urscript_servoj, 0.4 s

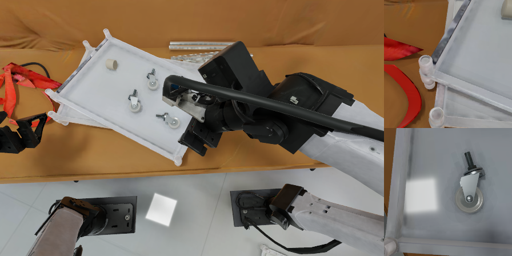R joints 42 71 58 -46 -12 -17, 205 -15 173, 24 50 -83, 89 -45 -1, 91. L joints 56 60 39 -35 49 47, 240 384 166, 83 -10 -54, -11 -99 1, 92. Camera 43 3 567, 36 -5 -93, -5 -100 4
servoj([0.7399, 1.2378, 1.0150, -0.8026, -0.2007, -0.2975]) # right
rq_move(2) # right
servoj([0.9810, 1.0465, 0.6808, -0.6056, 0.8473, 0.8159]) # left
rq_move(0) # left

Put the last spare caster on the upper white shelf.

servoj([0.7205, 1.2196, 1.0027, -0.8151, -0.2015, -0.3062]) # right
rq_move(1) # right
